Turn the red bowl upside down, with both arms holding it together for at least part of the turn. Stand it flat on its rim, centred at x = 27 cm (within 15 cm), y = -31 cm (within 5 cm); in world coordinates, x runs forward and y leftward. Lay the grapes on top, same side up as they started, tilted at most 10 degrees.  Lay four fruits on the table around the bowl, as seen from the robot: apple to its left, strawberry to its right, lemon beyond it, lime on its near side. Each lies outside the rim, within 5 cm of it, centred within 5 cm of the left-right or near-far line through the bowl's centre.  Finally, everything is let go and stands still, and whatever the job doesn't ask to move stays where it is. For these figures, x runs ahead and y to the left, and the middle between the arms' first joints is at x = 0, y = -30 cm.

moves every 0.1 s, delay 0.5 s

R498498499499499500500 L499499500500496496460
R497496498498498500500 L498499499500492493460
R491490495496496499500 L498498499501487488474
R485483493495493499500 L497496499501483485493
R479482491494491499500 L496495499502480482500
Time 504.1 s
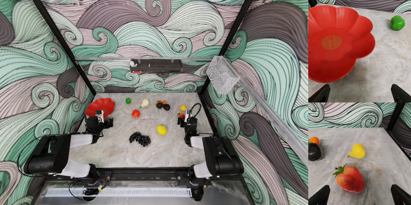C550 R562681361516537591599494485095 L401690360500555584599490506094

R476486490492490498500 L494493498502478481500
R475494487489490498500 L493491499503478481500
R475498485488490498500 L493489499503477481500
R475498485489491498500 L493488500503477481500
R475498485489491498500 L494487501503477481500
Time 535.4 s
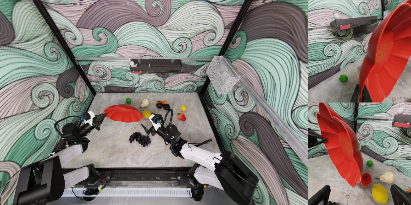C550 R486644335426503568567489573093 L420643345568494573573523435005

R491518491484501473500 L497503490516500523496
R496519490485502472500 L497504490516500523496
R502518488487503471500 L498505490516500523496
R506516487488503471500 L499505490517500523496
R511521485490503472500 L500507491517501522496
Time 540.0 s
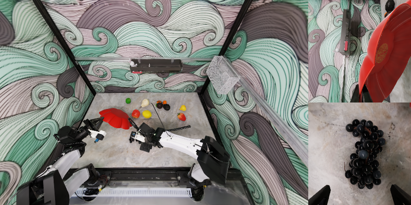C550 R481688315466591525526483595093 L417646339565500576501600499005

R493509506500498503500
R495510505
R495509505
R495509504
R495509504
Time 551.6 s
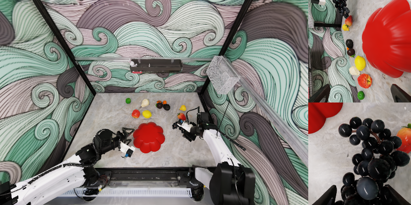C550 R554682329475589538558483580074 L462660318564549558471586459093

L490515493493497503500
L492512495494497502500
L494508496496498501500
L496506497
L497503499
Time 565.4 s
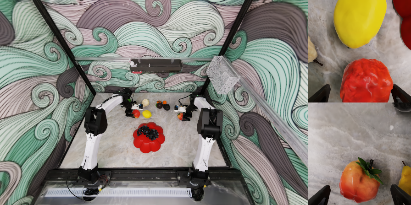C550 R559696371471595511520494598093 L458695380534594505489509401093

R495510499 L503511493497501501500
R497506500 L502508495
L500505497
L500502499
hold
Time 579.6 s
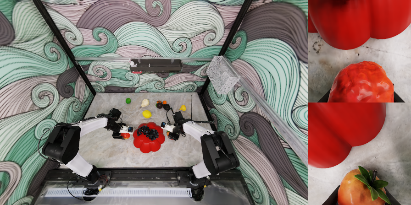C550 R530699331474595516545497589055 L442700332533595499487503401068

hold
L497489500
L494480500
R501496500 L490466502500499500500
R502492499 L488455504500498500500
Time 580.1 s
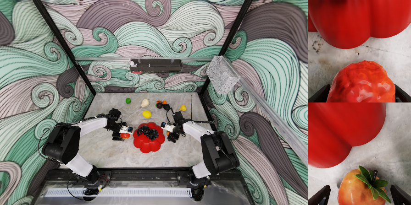C550 R530699331474595516545498589093 L441700332533595499487504401093

R502492499 L491464503
R502489500 L492465502499496499500
R502488501 L493466503498493499500
R502489501 L494468505498493499500
R503488501 L497467516500489498500
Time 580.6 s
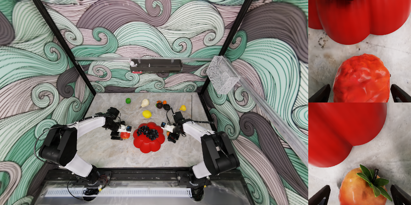C550 R530699330474595516545498589093 L439692334533594501488505401093

R504488500 L498470523500484497500
R505489501 L498477522499484497500
R505488501 L498485530499483496500
R505488500 L499493535498481496500
R505488500 L499498537498482496500
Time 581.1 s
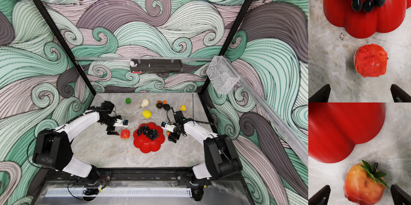C550 R530695329474595516544497590093 L436680338533594506494508400093

R505487500 L500498542499481496500
R506487500 L499498547501481496500
R506487499 L499498550502480496500
R506487499 L498500551502480496500
R506487499 L498500552502479497500
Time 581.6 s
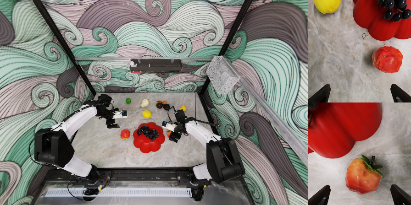C550 R532691329474595516544497590093 L434673349534593514514509401093

R506487499 L497500552503480497500
R506486499 L496500553503479497500
R506486498 L495501553503479497500
R506486498 L495501552503479497500
R507486498 L496502553503479497500
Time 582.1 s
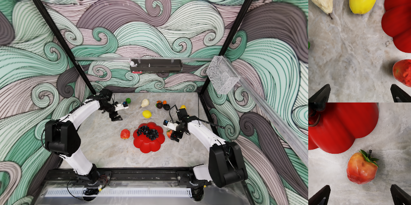C550 R534687328474595516544497590093 L434672365535591522535509407093

R508486498 L495502553503479497500
R507486498 L495502551503479497500
R508485498 L495509550503478497500
R508485498 L494514547503478497500
R508486498 L495517543503479497500
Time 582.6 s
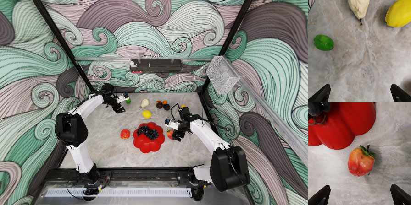C550 R536682327474595516545497589093 L433672382532589532555511417093

R506488497 L496519536503482497500
R505490497 L497517530504484498500
R505492498 L498514526504487498500
R504493500 L500512524505489499500
R503493500 L501512521504491499500
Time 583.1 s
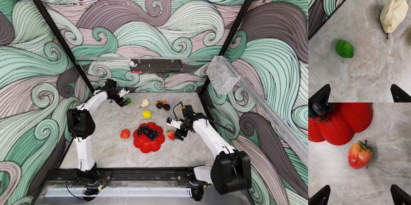C550 R538676327474595517545497589093 L432675398526587541573510432093

R503494501 L501511520504492499500
R503494501 L501512518504493499500
R503494501 L501512518503493499500
R503494501 L502512517503493499500
R502494502 L501512515503494500500
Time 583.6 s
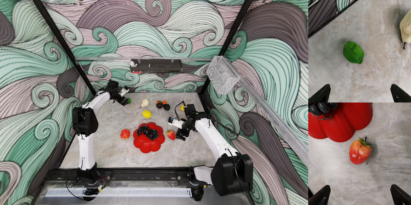C550 R540674326474595515544498590093 L431680404521587545582510443093

R502495502 L502509513503496500500
R501496502 L502506512503497500500
R501497502 L502506510502497500500
R501497502 L503507509
R501498503 L503507509
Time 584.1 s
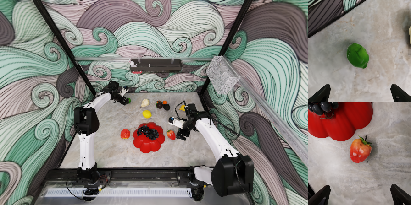C550 R541673325474595515544498590093 L430683407519586547585509448093

R501498502 L503505508
R501499502 L503502506
L503497505
L502496503
L501497502
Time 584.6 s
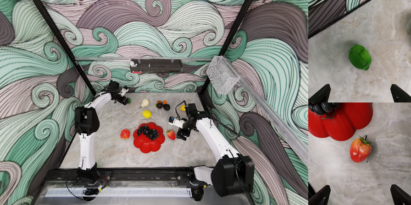C550 R541672325474595516544498590093 L430684408518585549586510451093

hold
L500501498
L500502498
L500502498
L500502498
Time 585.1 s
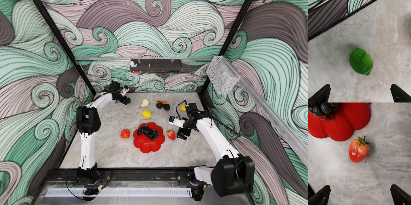C550 R541672326473595516544497590093 L431684410518584550587511452093

L500502498
L500502498
L500502498
L500502498
L502512504500500500495
L505521509501500501495
L506529515501500501491
L507529517501500501491
L505521518502499500491
L503506516504499500493
L502499516505499499500
L502497515505499499500
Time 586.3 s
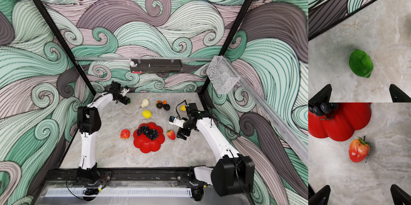C550 R541672326473595516544497590093 L432689411517585550587511451086

L502500514504499499500
L502504512
L502505510
L502505510
L502504509
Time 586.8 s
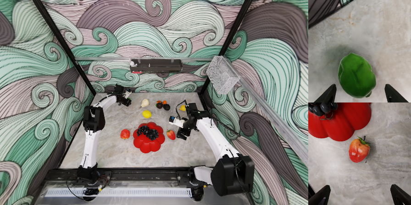C550 R541672326473595516544498590093 L433697414517586549586511451075

L502501509
L502498508
L501496507
L501495506
L500495506
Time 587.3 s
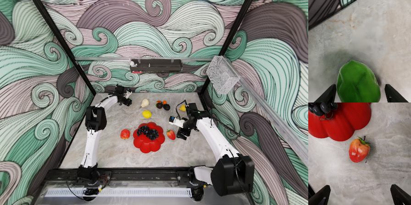C550 R541672326473595516544498590093 L434701417517585550587511451075

L500496505
L500496505
L500499503
hold
hold
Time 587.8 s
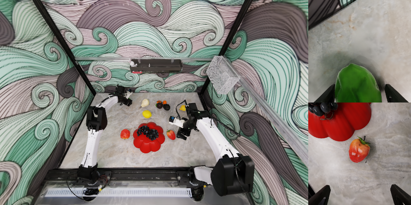C550 R541672326473595516544498590093 L434701418517585550587511452075

hold
hold
hold
hold
L500499500500500500495
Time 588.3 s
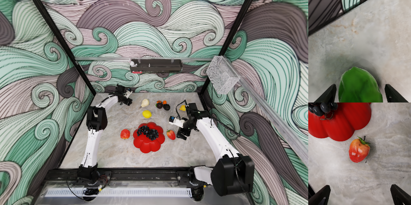C550 R541672326473595516544498590093 L434700419517584552587512452075

L500499500500500500495
L500499500500500500491
L500499499500500500491
L500499499500500500491
L500499499500500500491
L500499499500500500491
L500499499500500500491
L499490495500500500491
L499482490500500500491
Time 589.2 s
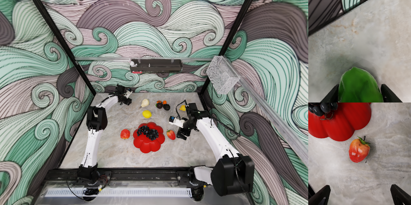C550 R541672326473595516544498590093 L434700419517584552587512452060

L500464482500505500495
L502446475500510501495
L506427472501516500495
L509416472502522500506
L512419466501526500500
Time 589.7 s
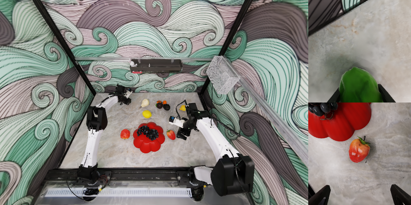C550 R541672326473595516544498590093 L434700419517584552587512452050

L515426460501528500500
L517444451499528500500
L518458447499527499500
L517470451499523499500
L520481450498522499500
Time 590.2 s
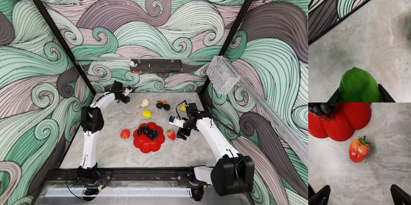C550 R541672326473595516544498590093 L436681412524584549578513439050

L523485451499522499500
L524487447500522499500
L517485460501517498500
L517482463503516497500
L517482463504517497500
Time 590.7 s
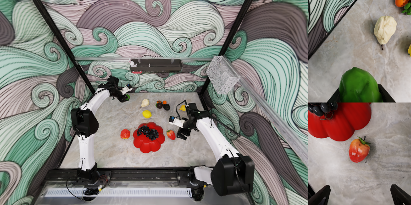C550 R541672326473595516544498590093 L441668398535585540559513420050

L520485453503519497500
L518483464503516497500
L519482465504516496500
L518484462503516497500
L519488452501518497500
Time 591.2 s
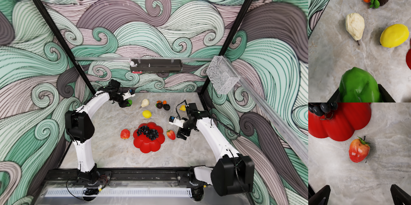C550 R541672326473595516544498590093 L447669384541586531544511411050

L516486462502515497500
L516486461502516496500
L515488458501517497500
L518489450500519497500
L516488459500515497500
